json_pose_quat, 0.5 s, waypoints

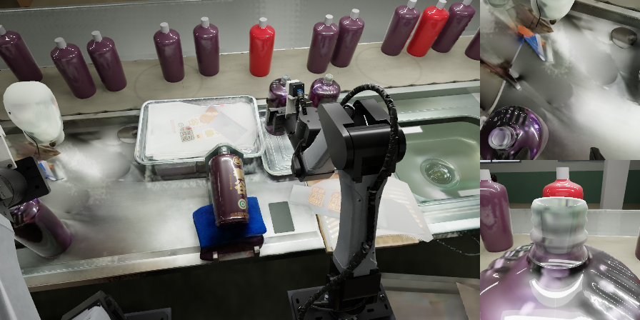R 515 -204 124, 99 11 -1, 11 -99 0, 79. L 234 338 250, 66 22 -72, 32 -95 1, 41. Camera -113 4 711, 59 -8 -80, -13 -99 1
{"right": {"position": [0.515, -0.204, 0.124], "rotation": [0.037, -0.711, -0.038, -0.701], "gripper": 0.079}, "left": {"position": [0.234, 0.338, 0.250], "rotation": [0.055, -0.914, -0.154, -0.371], "gripper": 0.041}}

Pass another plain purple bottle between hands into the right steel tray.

{"right": {"position": [0.514, -0.208, 0.120], "rotation": [0.033, -0.714, -0.031, -0.699], "gripper": 0.039}, "left": {"position": [0.218, 0.369, 0.240], "rotation": [0.077, -0.907, -0.192, -0.367], "gripper": 0.052}}
